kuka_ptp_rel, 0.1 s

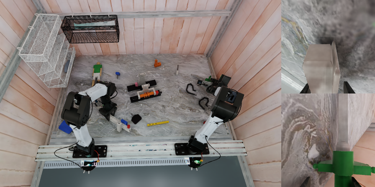R joints -31 112 60 8 -15 -94, 441 -519 35, 72 -14 -68, 63 -28 73, 52. L joints -20 106 66 -71 11 -74, 207 194 29, -40 -6 -91, 76 -57 -30, 42. Camera -148 -5 966, 49 0 -87, -2 -100 -1

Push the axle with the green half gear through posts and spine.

R: PTP_REL {A1 0.01, A2 0.94, A3 -0.94, A4 3.02, A5 -0.49, A6 -0.86}
R: GRIP(52.0)
L: GRIP(42.5)
